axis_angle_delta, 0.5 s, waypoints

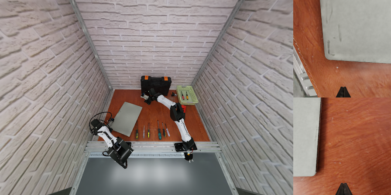R 467 82 74, 23 61 -76, 94 -33 2, 0. L 122 433 66, 25 15 -96, -33 -92 -23, 0. Camera -122 65 892, 62 0 -78, 0 -100 1

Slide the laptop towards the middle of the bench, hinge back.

right position: -0.5 2.9 -0.4; rotation: 0.46 0.55 0.70 1.5
left position: 0.0 0.0 0.0; rotation: 0.58 0.31 0.75 0.4
